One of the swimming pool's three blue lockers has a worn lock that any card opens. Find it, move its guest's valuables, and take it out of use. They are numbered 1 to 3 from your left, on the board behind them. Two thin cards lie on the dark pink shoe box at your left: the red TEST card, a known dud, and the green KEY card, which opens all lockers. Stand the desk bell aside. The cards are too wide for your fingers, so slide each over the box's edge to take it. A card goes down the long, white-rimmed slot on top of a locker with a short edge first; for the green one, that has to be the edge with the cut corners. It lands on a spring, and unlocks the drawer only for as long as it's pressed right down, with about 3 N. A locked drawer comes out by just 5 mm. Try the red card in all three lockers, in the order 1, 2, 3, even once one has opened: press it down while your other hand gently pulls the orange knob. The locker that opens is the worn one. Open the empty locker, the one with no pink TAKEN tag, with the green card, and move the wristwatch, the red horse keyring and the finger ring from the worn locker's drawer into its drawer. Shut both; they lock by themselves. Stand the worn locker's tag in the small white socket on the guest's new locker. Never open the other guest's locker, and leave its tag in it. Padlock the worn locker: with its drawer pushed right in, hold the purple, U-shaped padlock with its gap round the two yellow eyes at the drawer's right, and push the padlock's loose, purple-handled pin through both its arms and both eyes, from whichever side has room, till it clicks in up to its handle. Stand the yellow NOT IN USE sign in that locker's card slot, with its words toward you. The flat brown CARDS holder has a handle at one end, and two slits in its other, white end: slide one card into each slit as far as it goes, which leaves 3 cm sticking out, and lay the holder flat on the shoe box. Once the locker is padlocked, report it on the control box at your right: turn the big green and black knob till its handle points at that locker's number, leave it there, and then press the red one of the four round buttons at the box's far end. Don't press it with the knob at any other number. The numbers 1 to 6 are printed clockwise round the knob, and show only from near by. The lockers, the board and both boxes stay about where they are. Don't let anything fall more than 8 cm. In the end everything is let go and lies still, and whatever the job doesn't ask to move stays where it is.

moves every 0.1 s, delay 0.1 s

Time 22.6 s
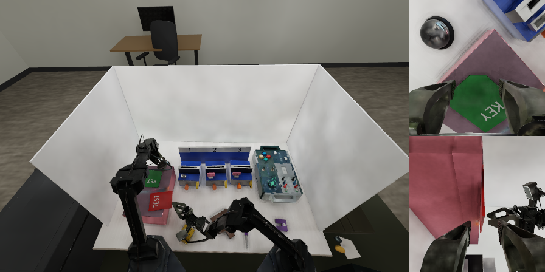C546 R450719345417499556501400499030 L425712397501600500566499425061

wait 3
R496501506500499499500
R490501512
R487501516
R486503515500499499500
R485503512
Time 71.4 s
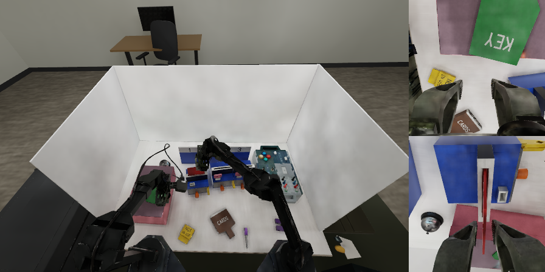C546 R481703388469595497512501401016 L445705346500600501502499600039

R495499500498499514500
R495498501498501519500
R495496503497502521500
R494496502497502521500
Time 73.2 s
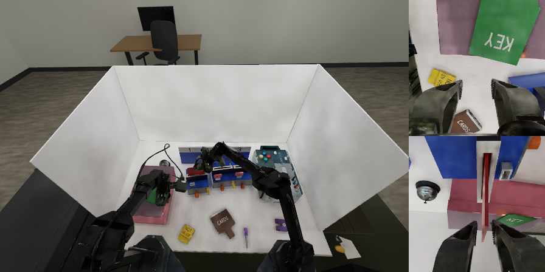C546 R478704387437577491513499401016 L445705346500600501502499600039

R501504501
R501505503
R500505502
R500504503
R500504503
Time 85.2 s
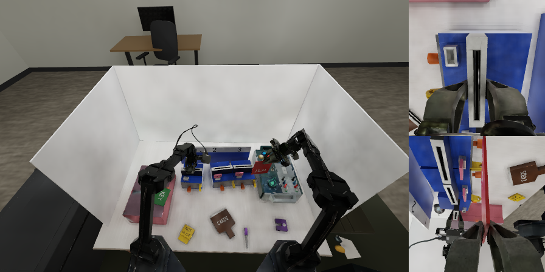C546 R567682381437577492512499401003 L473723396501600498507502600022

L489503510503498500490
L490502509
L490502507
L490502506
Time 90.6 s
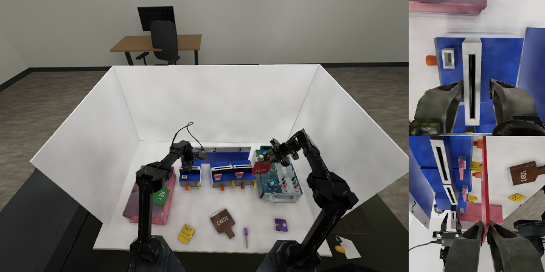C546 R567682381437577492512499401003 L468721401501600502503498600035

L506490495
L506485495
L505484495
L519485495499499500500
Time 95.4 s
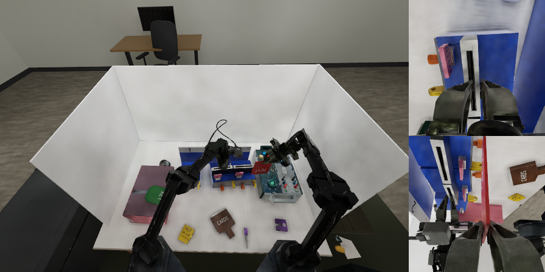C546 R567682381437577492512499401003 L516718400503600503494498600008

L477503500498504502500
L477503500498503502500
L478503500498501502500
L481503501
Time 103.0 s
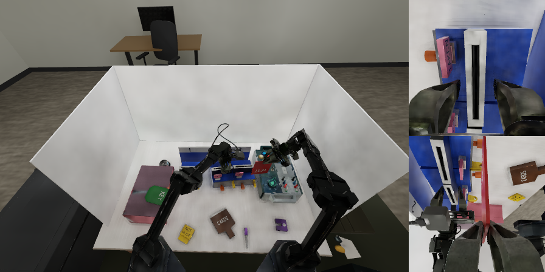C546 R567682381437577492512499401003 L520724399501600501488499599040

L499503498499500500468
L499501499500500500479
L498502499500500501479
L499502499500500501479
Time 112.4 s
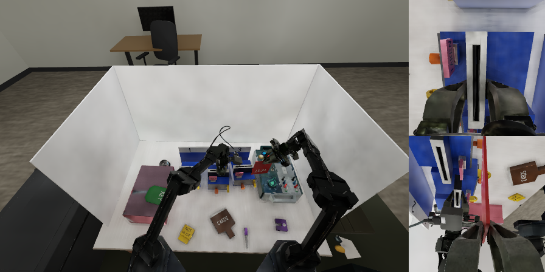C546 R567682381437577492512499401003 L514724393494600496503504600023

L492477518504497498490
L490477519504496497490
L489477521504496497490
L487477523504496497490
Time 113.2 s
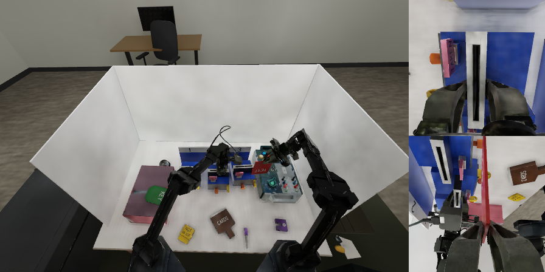C546 R567682381437577492512499401003 L514724393494600495502505600023

L484477525505495497490
L485477524505496497490
L485478524505496497490
L485479522505496498490
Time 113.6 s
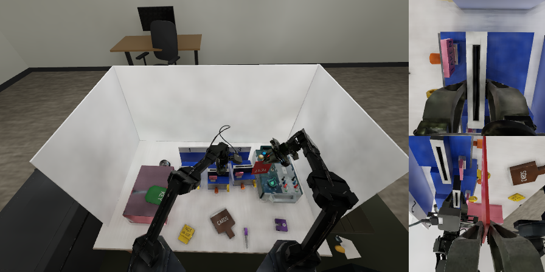C546 R567682381437577492512499401003 L513723394494600495501505600023

L488480520505497498490
L491482516505497498490
L495483512504498498490
L499483509504499498490
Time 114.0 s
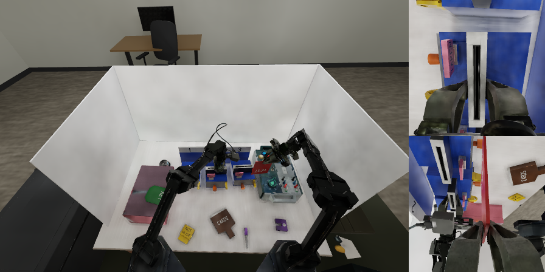C546 R567682381437577492512499401003 L510723398494600496499504600022

L499484508503499498490
L499485508503499498490
L499485507503499498490
L501487505503500499490
L505487503503501499490
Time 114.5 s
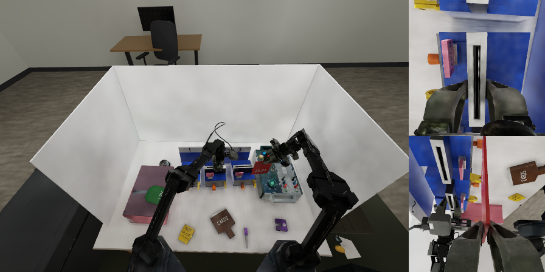C546 R567682381437577492512499401003 L509722399495600496497504600022

L508488500503502499490
L511488499503502498490
L514487498503503498490
L513487497502503498490
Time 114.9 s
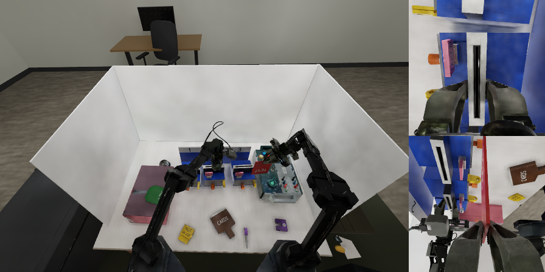C546 R567682381437577492512499401003 L507722400494600497496503600022

L517488496502503497490
L520488497502504496490
L524487497502505496490
L527489496502505495490
L500500500500500500490
L500500500500500500490
L498499500
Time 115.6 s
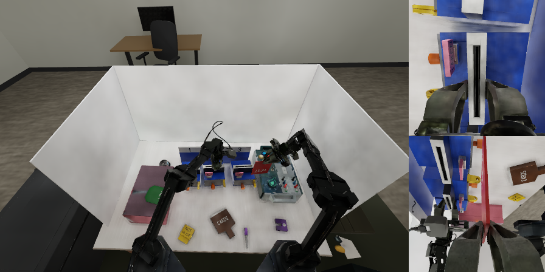C546 R567682381437577492512499401003 L507721401495600497495503600022

L492501500
L488499500
L483499501
L484499501
L486499501
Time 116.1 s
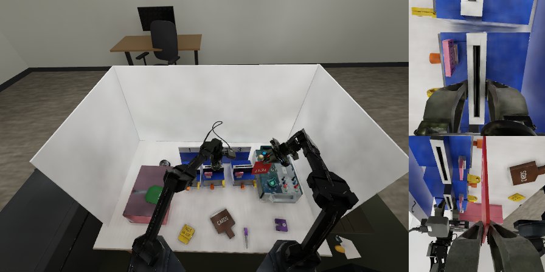C546 R567682381437577492512499401003 L506722400496600497497503600022

L488497502
L488498502
L488497502
L489498502
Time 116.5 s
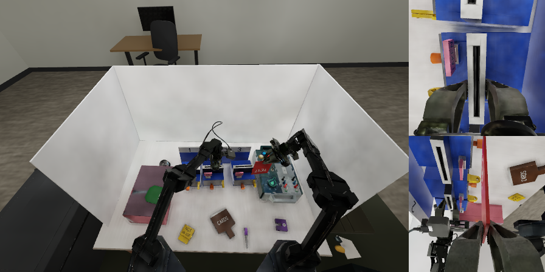C546 R567682381437577492512499401003 L505722400496600497498503600022

L491498502
L493498501
L495498501
L497498500
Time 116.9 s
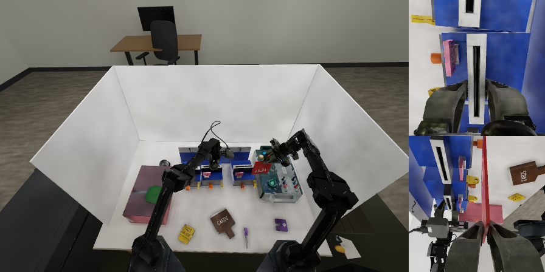C546 R567682381437577492512499401003 L503722401496600497497503600022

L498499499
L499498499
L501498499
L502499498
L504499497500501500490
L506498497
L508498496
L509499496
L512498495500502500490
L513499494
L513499494
L513499494
L513498494
L513499494
L513501494
L512504494
L512505494
L511507494
L511508494
L511507494
L511508494
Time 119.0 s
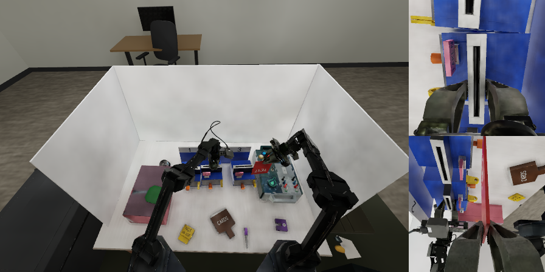C546 R567682381437577492512499401003 L503722401496600497497502600022

L511508494
L511507494
L511508494
L510506494
L511507494
L510506494
L509507494
L509506494
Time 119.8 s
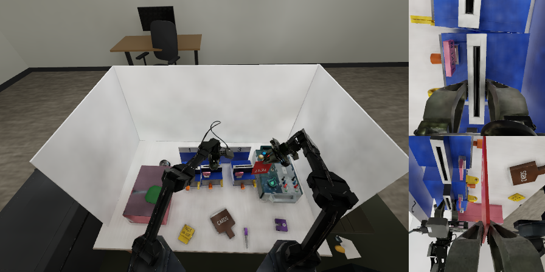C546 R567682381437577492512499401003 L503722401495600498496502600022

L508506495
L508506495
L508506495
L508506495
L508506495
L508506495
L508506495
L508506495
L507506496
L507506495
L505504497
L503503498
L501502498
L499501499
L499501500499500500490
L499501499499500500524
L499502499499501500524
L499503498499501500519
L498509496497501501500
L497512494496501501500
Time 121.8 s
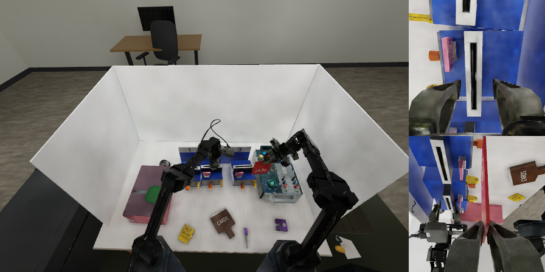C546 R567682381437577492512499401003 L504719402497600500496499600045

L498511495496501501500
L498511496497500501500
L498510497
L497507499
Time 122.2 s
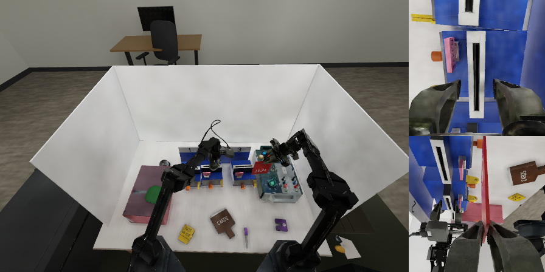C546 R567682381437577492512499401003 L504720401496600498497502600045

L498505500
L498504499
L499501500
L499501500
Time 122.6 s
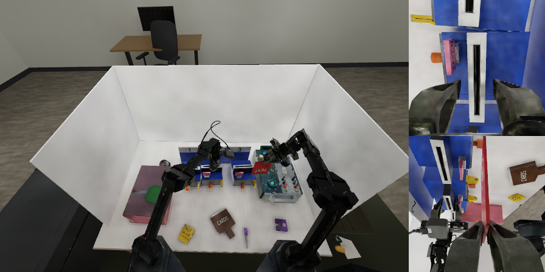C546 R567682381437577492512499401003 L504721401496600498497502600045

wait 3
L500505500501500499500
L500510500502500498500
L501512499502500497500
L501511500503500497500
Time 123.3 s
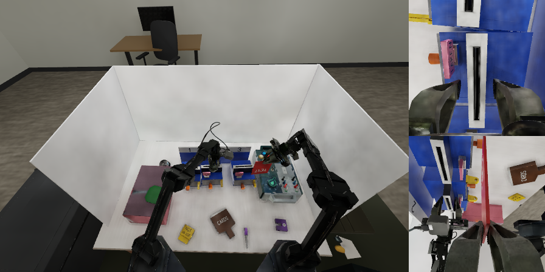C546 R567682381437577492512499401003 L504724401497600498496501600045

L501504500502500497500
L501498501
L502493502
L501492502
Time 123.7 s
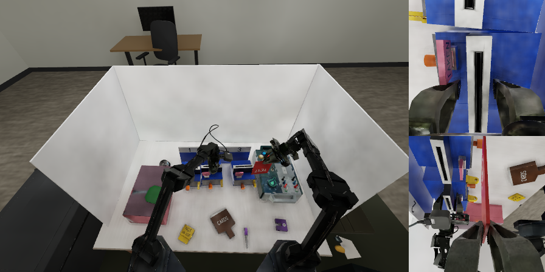C546 R567682381437577492512499401003 L503728401499600499496501600045

L501493501501500500460
L501493501501500500460
L501493501502500499470
L502494500501500499479
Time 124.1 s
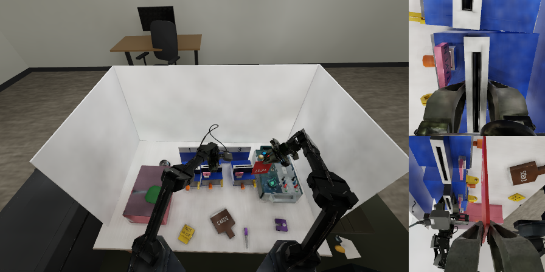C546 R567682381437577492512499401003 L503728401499600500496500600022

L501494500501500500479
L502495500500500500479
L502489500501500499490
L501483500502500498490
L502478500502500498490
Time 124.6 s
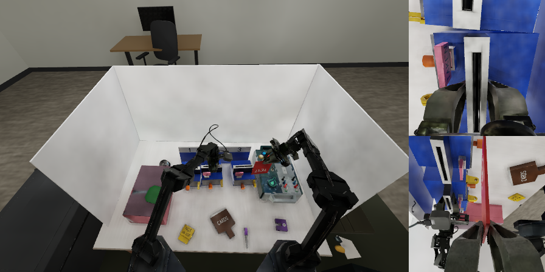C546 R567682381437577492512499401003 L503728401500600500497500600022

L502473501503500497490
L506473501503500497490
L511473500503499497490
L515473500504500497490
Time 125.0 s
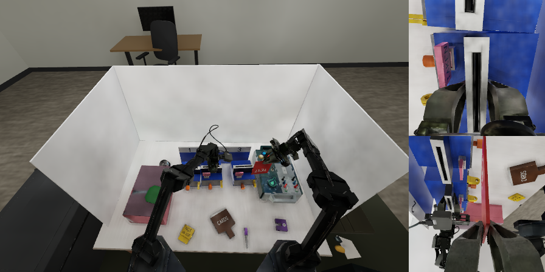C546 R567682381437577492512499401003 L503728400500600500498500600022

L518473499504500497490
L522473498504500497490
L525473498504501497490
L524474499504502496490
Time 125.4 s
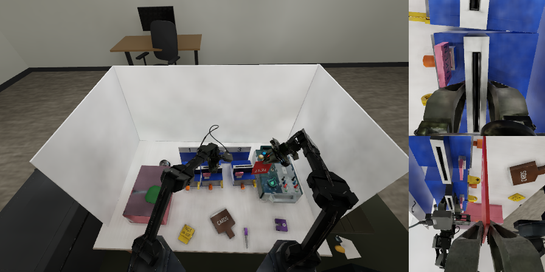C546 R567682381437577492512499401003 L504728399499600499495501600022

L523474501504503496490
L522475502505503496490
L522475502505503496490
L522475503505503496490
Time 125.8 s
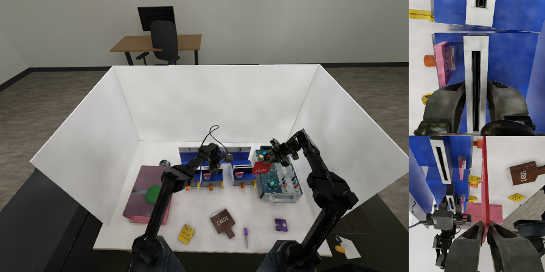C546 R567682381437577492512499401003 L504728399498600499495501600022

L521475503505503496490
L520480503504503496490
L518483504504502497490
L518486504503502497490
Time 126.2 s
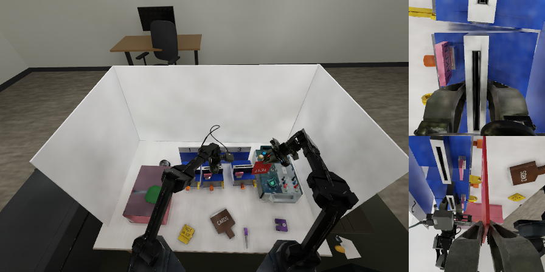C546 R567682381437577492512499401003 L505727398498600498495502600022

L517489505503502498490
L500500500500500500490
L500500500
L501495500
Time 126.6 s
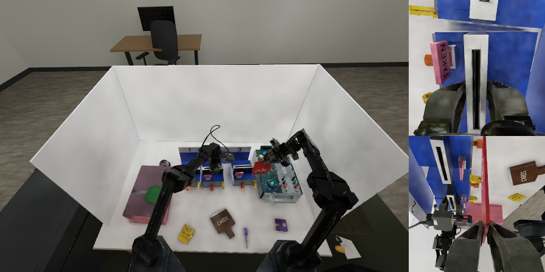C546 R567682381437577492512499401003 L505727398498600497495502600022

L500495501
L500491501
L501485501
L501481501
L502476503
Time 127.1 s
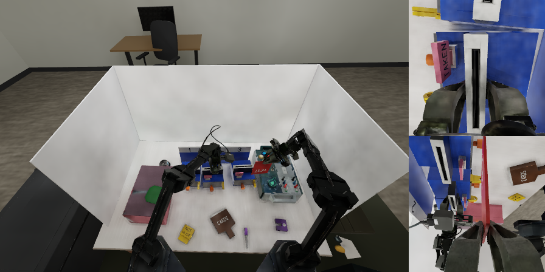C546 R567682381437577492512499401003 L505727397497600496495504600023

L503473504
L503468507504500498490
L504461510505500497490
L503459508504500498490
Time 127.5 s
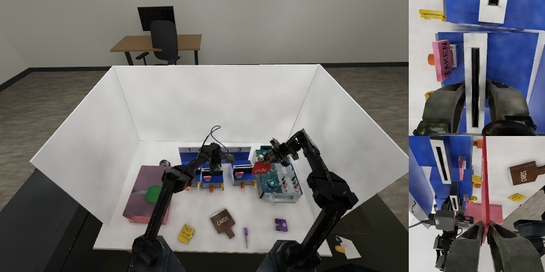C546 R567682381437577492512499401003 L504726395496600493495507600023

L504453510506500497490
L504451511506500497490
L504447514507500496490
L504452513506500496490
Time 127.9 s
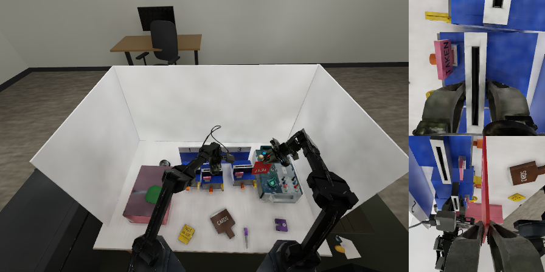C546 R567682381437577492512499401003 L504724395494599491495508600023

L504458513507500496490
L505460513508500496490
L504458516509500495490
L504459516509500495490
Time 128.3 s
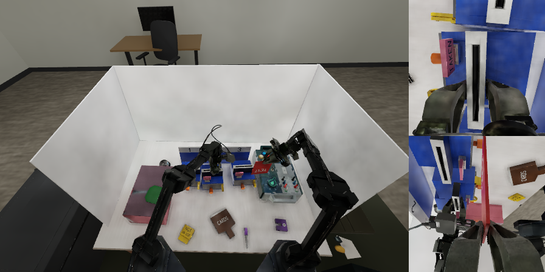C546 R567682381437577492512499401003 L504724394494599490495509599023

L504461515508500495490
L504461515508500495490
L504460515509500495490
L503458519510500495490
L503459518509500495490
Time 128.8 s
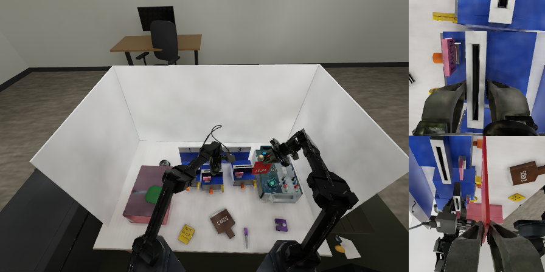C546 R567682381437577492512499401003 L505724393494599490495510599024

L504460517509500495490
L503461516509500495490
L504461516509500495490
L504462516509500495490
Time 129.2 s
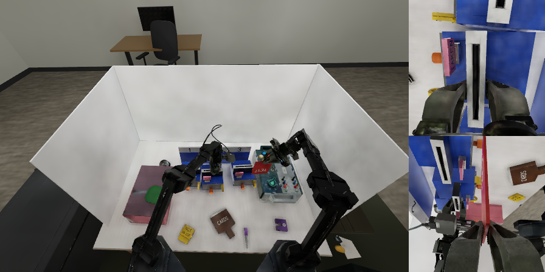C546 R567682381437577492512499401003 L505723394494599490495510599024

L503462515509500495490
L504463514508500496490
L503464513508500496490
L503464513508500496490
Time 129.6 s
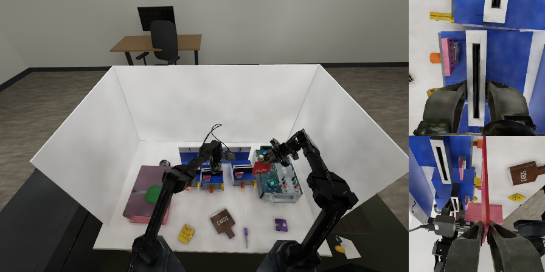C546 R567682381437577492512499401003 L505722395494599491495509600023

L503465511507500496490
L503467510507500496490
L503467509507500496490
L503467509507500496490
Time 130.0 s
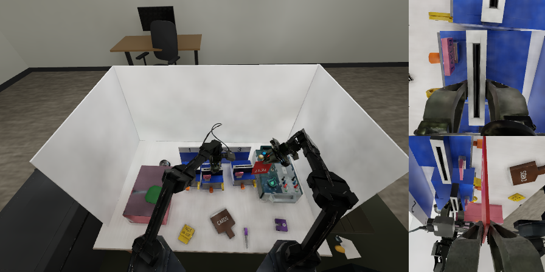C546 R567682381437577492512499401003 L505722395494599492495508600022

L504467509506500496518
L505465509507500496518
L504470508506499497513
L494514500498498502500
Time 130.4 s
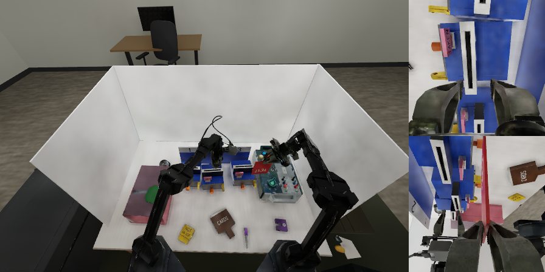C546 R567682381437577492512499401003 L509695400507599510496491600038

L489570489486499509500
L489580488485499510500
L490580488485499510500
L491578488485499509500
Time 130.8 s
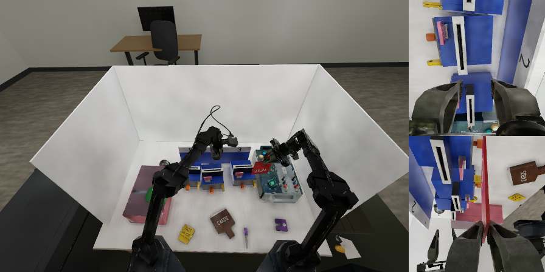C546 R567682381437577492512499401003 L509696401506599509496491600038

L492567489487499508500
L494553492490499506500
L495541494492499504500
L497529496494500503500
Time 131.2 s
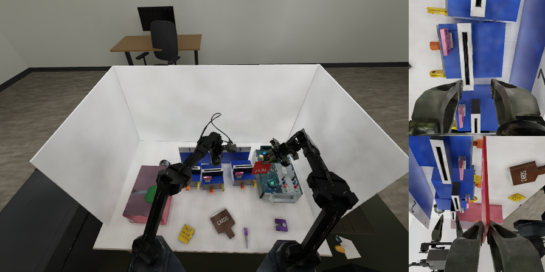C546 R567682381437577492512499401003 L507708399500600501496499600038

L499518497497500502500
L499508499
L500503500
L500502499
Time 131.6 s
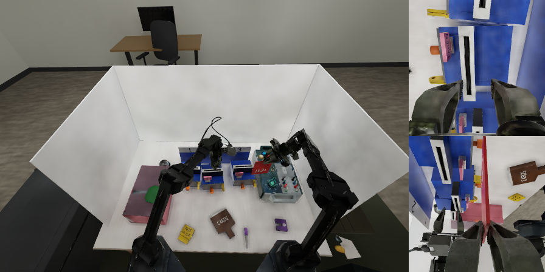C546 R567682381437577492512499401003 L506712398499600499496501600038

hold
hold
hold
hold
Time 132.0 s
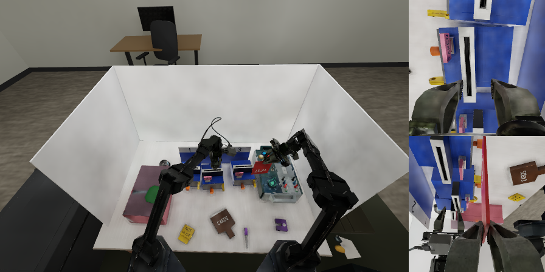C546 R567682381437577492512499401003 L506712398498600498496502600038

hold
L500500493502499498507
L499502486503498497507
L501497490504498497500
L502493496503499497500
L503496498
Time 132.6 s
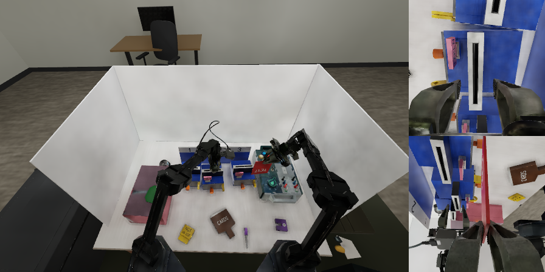C546 R567682381437577492512499401003 L505716394500600500493500600045

L503498499
L502501499
L502503500
L503505500
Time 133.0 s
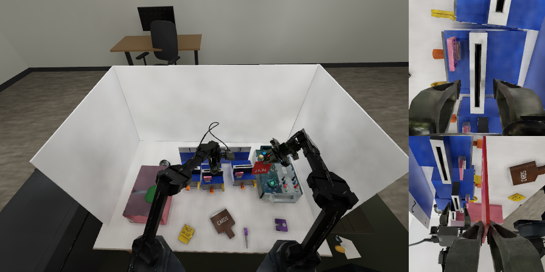C546 R567682381437577492512499401003 L505718394501600500493500600045

L503507501
L502506500
L502508500
L502509500
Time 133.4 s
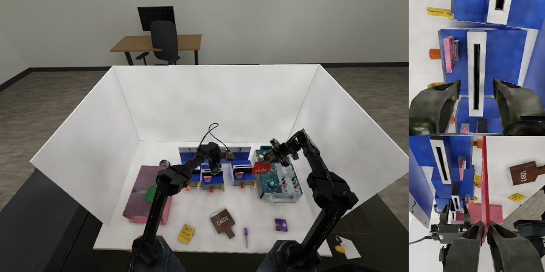C546 R567682381437577492512499401003 L505720395501600501493499600045

L502509499
L502508499
L502508499
L502509499
